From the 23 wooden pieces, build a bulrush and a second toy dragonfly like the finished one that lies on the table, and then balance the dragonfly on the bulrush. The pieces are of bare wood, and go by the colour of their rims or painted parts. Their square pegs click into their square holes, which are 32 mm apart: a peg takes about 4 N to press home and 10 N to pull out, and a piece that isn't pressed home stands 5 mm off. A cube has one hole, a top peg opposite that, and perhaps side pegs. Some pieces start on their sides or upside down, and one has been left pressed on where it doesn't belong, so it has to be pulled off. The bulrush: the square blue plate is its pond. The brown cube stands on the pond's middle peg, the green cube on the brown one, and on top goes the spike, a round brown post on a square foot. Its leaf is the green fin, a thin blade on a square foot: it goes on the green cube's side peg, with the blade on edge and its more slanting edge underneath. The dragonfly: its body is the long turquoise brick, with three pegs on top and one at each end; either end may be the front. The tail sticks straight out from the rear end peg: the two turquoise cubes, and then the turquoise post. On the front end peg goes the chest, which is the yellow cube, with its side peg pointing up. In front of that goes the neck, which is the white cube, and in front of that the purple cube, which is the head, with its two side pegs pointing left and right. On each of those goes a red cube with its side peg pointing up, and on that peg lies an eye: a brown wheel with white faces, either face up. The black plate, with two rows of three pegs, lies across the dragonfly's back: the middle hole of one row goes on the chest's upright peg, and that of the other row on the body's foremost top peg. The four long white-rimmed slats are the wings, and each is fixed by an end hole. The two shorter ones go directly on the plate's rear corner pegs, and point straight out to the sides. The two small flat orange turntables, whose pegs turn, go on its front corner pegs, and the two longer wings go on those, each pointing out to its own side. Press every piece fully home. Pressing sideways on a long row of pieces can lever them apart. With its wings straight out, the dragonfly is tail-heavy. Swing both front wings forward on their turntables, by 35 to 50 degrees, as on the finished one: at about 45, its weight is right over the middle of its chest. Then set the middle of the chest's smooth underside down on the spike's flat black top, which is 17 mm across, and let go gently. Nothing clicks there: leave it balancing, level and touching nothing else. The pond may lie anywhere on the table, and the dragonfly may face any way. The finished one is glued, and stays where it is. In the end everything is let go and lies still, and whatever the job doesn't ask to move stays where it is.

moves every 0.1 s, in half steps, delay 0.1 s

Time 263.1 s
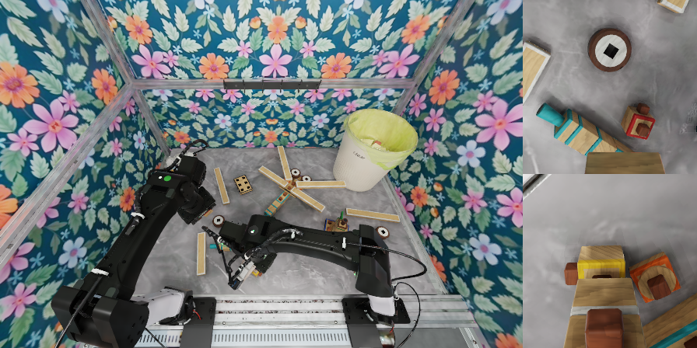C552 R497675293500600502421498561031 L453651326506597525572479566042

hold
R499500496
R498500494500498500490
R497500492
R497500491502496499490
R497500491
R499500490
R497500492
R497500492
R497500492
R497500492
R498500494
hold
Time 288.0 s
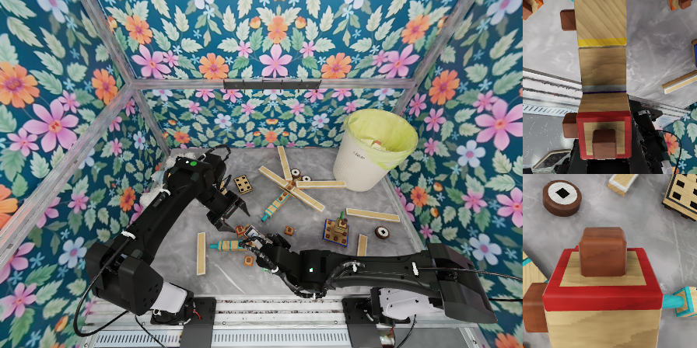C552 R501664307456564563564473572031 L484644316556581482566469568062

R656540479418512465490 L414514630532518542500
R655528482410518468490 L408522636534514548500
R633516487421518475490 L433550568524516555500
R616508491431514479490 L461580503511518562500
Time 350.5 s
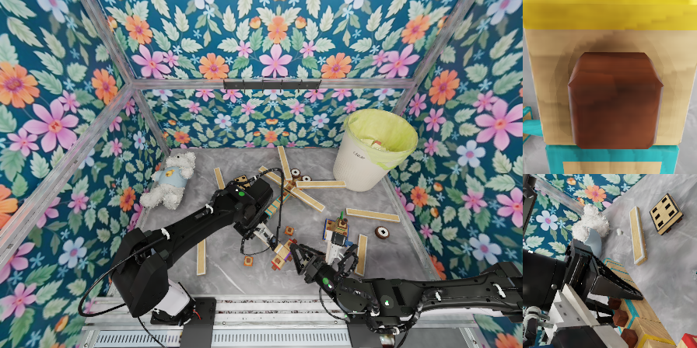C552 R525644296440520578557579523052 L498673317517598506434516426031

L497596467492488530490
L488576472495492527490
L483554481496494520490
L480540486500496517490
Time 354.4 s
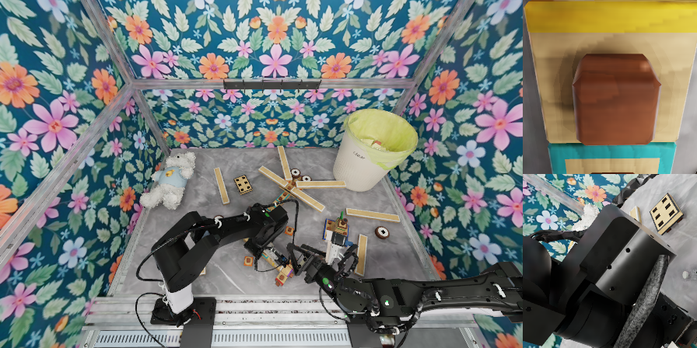C552 R525644296440520578557579523089 L499697310498600499437498423051

R508508506501506496500 L485456488494498508500
R514502487501500496500 L484422502499488503500
R520494466499496498500 L484398514504480494500
R510496469502488493500 L440406523509454490500
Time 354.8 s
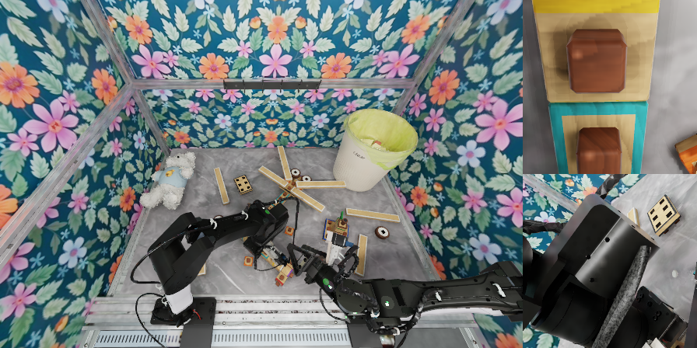C552 R526644295440520577557579524089 L498690310497600499437497422051

R502498489505488490500 L394424531507432491500
R472524548514492472500 L356452531508408493500
R444546589520490455500 L347472528506396494500
R426566623520488436500 L352480526507392491500
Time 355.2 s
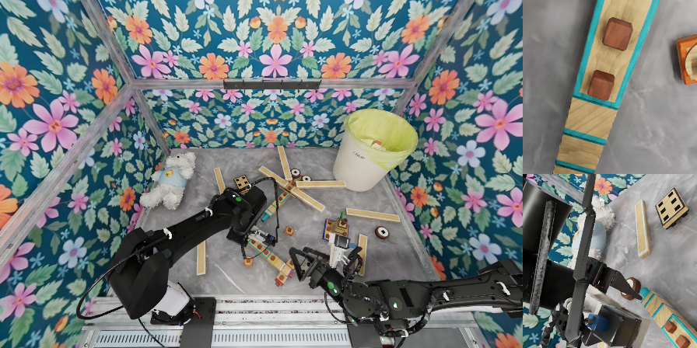C552 R526644296439522577560575527089 L483677316505600507468508406051

R413566626516482431500 L356478531511390490500
R404544625509476435500 L359476532514396491500
R404536625505474437500 L361476532516402490500
R408538625499472437500 L375482529513420493500
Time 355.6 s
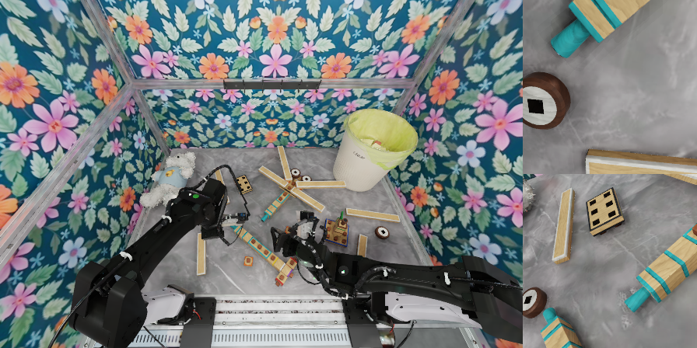C552 R519660317453541578585546526089 L461672320505599515517514403051

R416558625493472431500 L388486526511434494500
R426570623484472431500 L417490523508456497500
R430578620479472435500 L436490522506470498500
R431572624477476447500 L459490521506482498500
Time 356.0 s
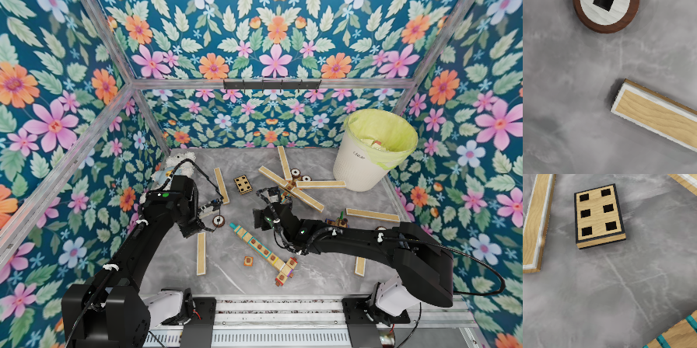C552 R501668342463558573593516534089 L440670323499598521555518418051

R430568628479478457500 L472490523506488498500
R438562615483482470500 L486492520506494500500
R448558601486486477500 L493496517
R465556569488488485500 L495498517
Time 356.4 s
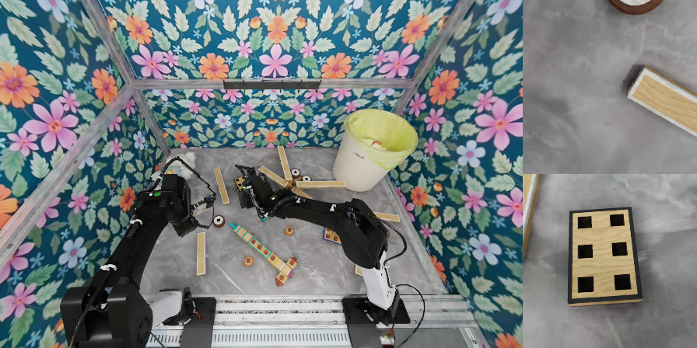C552 R488675365469568567592503539089 L435669324499597522560518422051

R475550555492492488500 L495496517
R490546531493494492500 L495496517
R495538521494494494500 L495496517
R500528511494496496500 L495498515
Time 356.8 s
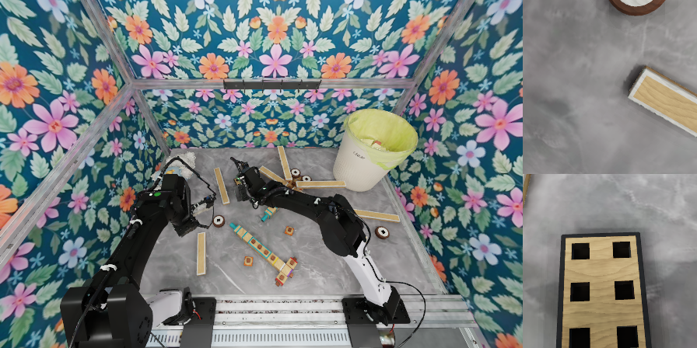C552 R484681374471571564591500541089 L435668324499597523560519423051

R500518511497496497500 L496498512
R501512508 L498500507
R501512508
R501512508
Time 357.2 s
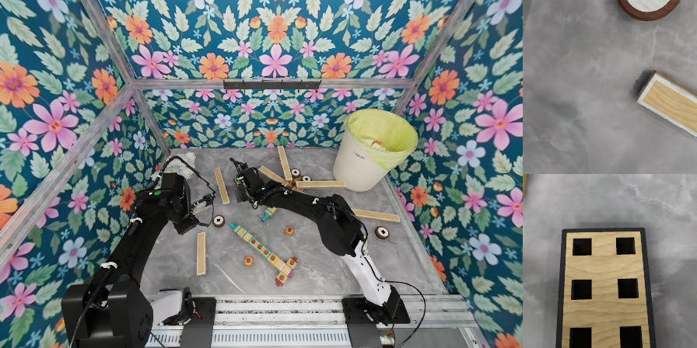C552 R483683374471571564591499542089 L435668326499597524561520423051

R501512508
R500512506
R503512503
R503506501
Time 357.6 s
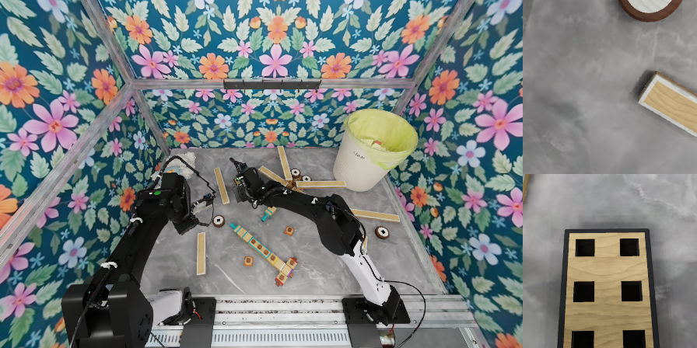C552 R483684374470572563590499543089 L435668326499597525561520423051

R503502501
hold
hold
R493508511498500501500
R489518523496500501500
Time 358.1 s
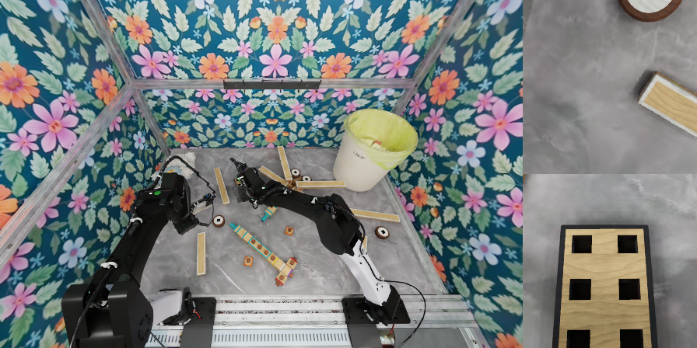C552 R483684374470572562590499544089 L435668326499597524561520423051

R483534536
R484552539
R488552532
R489544523
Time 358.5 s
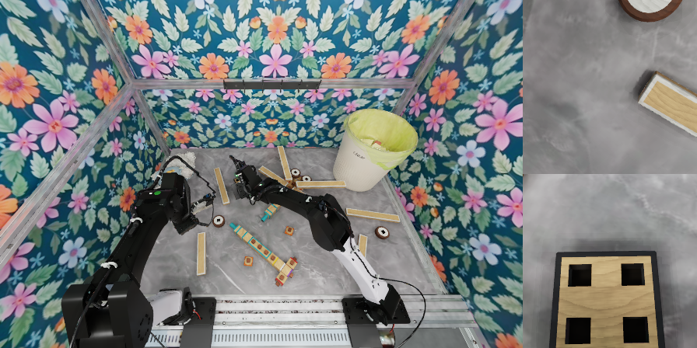C552 R480689381470572562590501543089 L435668326499597524561520423051

R493528515
R490514514
R493506511
R496504508
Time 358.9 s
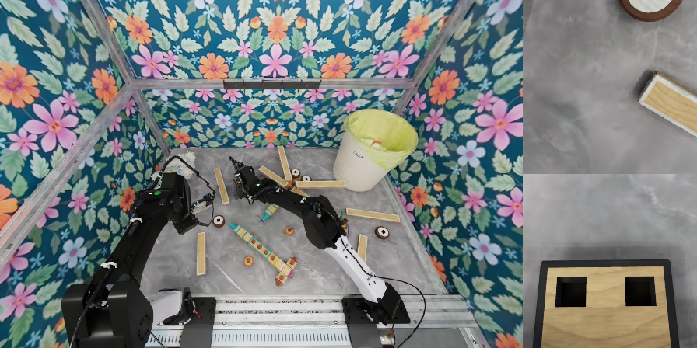C552 R478694384470573561590501543089 L435668326498597524561520423051

R499506503
R500506500
R500506500
R502506499
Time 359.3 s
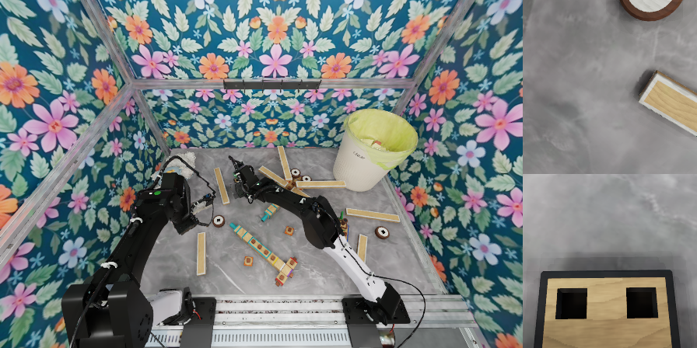C552 R478694385470573561590501543089 L435668326498597524561520423051

R500504500
R502504499
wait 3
R500502500500500500460 L499500498497500499524
R500502500500500500460 L500500500497500499524
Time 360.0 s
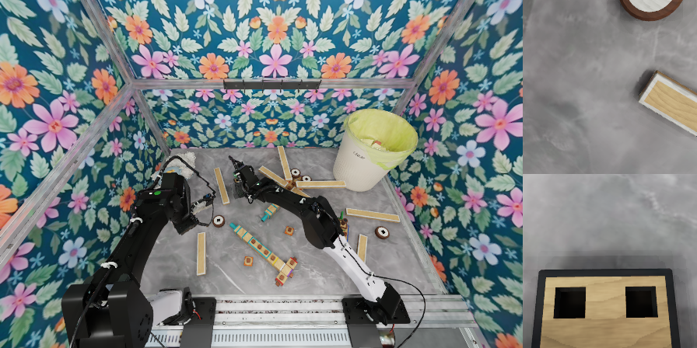C552 R478694385470573561590501543080 L435668326498597524561520423056

R500502500500500500460 L500500500500500500512
R499502498500500500460
R499502498500500500460
R499502498500500500460
